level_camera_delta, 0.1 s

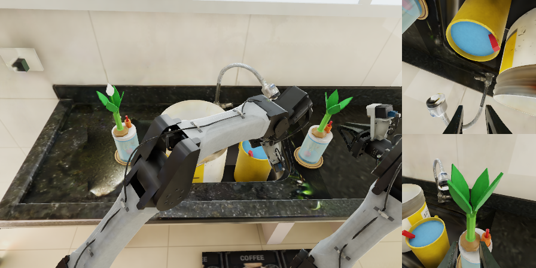R 440 488 522, -43 15 89, 90 1 44, 27. L 197 516 523, 10 73 67, -92 33 -22, 28. Camera 702, 3 71 70, 100 -4 0

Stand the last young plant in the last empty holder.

done
